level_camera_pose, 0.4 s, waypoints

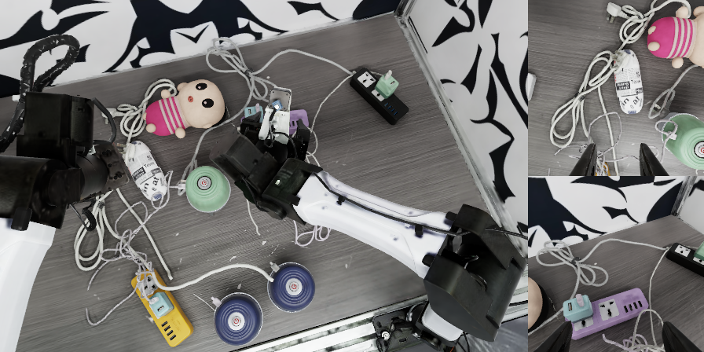R 34 611 313, 18 44 88, 98 -1 -20, 75. L -264 547 186, -18 91 37, 91 1 42, 36. Camera 772, 1 95 31, 100 -1 0
R508653328518544588598499480075 L434637297482591537591501542036

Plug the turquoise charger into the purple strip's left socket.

R508654328518545588598498481075
